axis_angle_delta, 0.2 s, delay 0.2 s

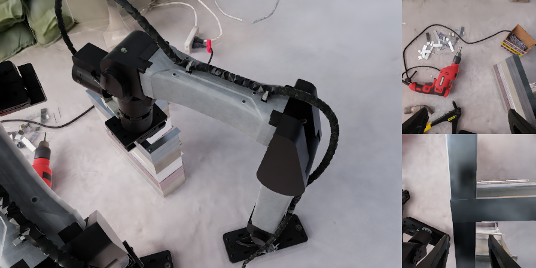R 225 76 218, 15 12 -98, 49 -87 -3, 49. L 254 265 362, 54 13 -83, 22 -98 -1, 93. Camera -123 31 712, 55 -15 -82, -26 -96 0

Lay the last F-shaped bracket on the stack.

right position: -0.8 -0.7 4.9; rotation: 0.75 -0.66 -0.02 5.9; gripper: 5.1
left position: 0.0 0.0 0.0
